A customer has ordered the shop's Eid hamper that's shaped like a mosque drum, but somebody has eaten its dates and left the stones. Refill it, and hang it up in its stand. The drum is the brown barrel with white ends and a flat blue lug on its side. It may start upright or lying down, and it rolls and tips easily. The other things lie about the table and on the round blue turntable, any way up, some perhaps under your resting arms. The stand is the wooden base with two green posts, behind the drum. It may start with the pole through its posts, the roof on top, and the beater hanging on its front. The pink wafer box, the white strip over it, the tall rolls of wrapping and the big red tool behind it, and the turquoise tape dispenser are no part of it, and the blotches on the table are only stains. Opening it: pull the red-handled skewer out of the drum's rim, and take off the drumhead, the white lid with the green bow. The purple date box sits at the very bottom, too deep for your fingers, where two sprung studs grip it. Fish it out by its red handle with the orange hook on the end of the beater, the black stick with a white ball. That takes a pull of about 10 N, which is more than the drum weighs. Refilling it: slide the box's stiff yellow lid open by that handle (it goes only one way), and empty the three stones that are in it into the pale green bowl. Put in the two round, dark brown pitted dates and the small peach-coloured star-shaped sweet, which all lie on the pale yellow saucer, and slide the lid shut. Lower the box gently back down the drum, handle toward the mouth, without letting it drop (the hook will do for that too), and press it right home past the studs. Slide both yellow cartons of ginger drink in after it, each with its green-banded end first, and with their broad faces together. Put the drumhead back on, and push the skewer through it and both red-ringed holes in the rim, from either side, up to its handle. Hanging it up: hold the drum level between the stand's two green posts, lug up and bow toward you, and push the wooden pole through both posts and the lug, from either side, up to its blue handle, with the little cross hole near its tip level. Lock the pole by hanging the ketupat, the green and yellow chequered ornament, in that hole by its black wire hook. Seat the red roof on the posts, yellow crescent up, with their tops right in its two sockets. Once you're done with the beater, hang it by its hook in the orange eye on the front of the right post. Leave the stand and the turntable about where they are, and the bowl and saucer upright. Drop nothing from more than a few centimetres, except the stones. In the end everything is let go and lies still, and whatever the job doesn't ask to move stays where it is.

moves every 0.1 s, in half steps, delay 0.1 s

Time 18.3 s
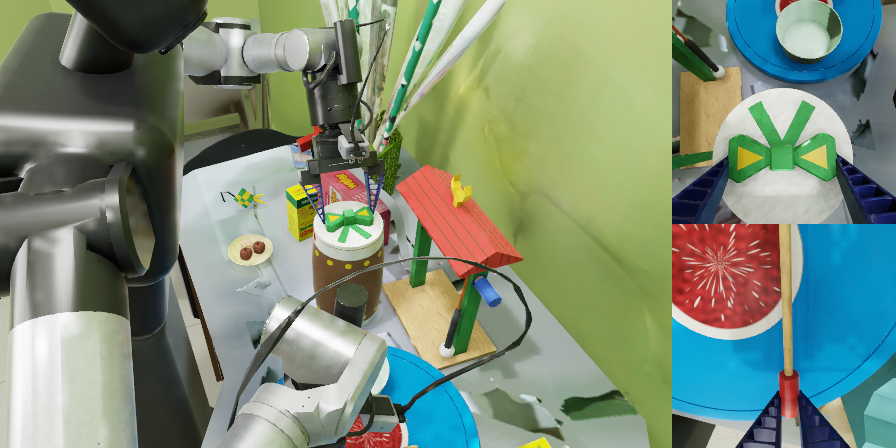C541 R497688330498600500525501403015e468607278 L510652424514582444403499475084e454610501

hold
hold
hold
R498508500
R498516500
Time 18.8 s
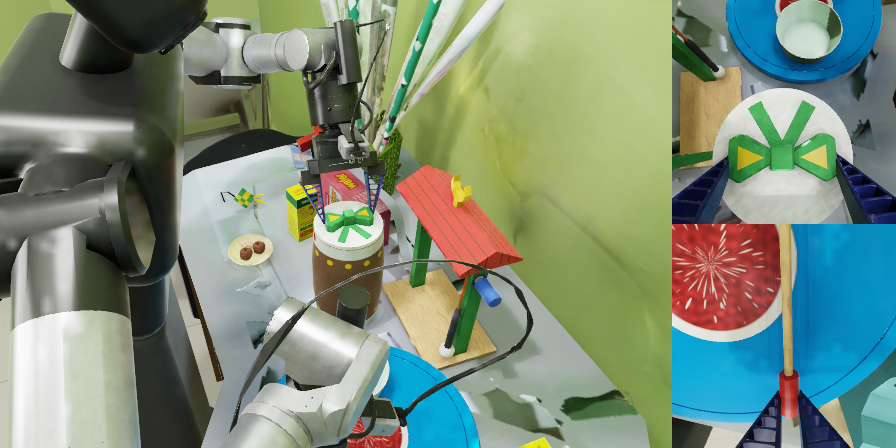C541 R497688329497600499525500403015e469607278 L510652424514582444403499475084e454610501

R498520502
R498520500
R498520500
R498520502
